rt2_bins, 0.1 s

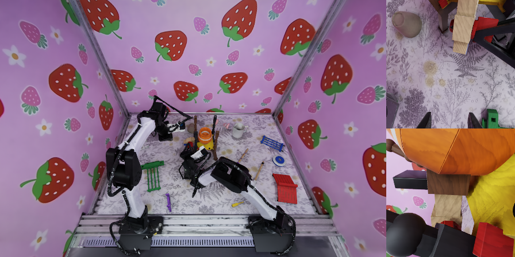R 398 84 96, 100 2 2, 3 -47 -88, 12. L 411 187 173, 27 -28 -92, -96 -18 -22, 38. Camera -124 55 882, 64 0 -77, 0 -100 -1

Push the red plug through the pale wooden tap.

0 128 128 128 119 128 128 224 128 128 128 128 128 128 152
